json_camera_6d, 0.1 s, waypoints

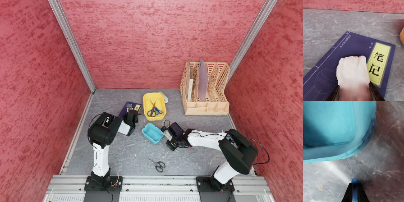R 122 283 899, -26 41 88, 72 -53 46, 6. L -159 100 1029, -16 -33 93, 99 -12 12, 38. Camera 885, 2 -64 -77
{"right": {"position": [0.122, 0.283, 0.899], "rotation": [-0.648, -0.745, 0.160, 0.718, -0.527, 0.456], "gripper": 0.006}, "left": {"position": [-0.159, 0.100, 1.029], "rotation": [-0.068, -0.936, -0.345, 0.985, -0.117, 0.123], "gripper": 0.038}}

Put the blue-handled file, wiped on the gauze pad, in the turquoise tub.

{"right": {"position": [0.131, 0.280, 0.884], "rotation": [-0.569, -0.788, 0.236, 0.795, -0.455, 0.401], "gripper": 0.000}, "left": {"position": [-0.154, 0.092, 1.010], "rotation": [-0.063, -0.941, -0.333, 0.985, -0.113, 0.131], "gripper": 0.000}}
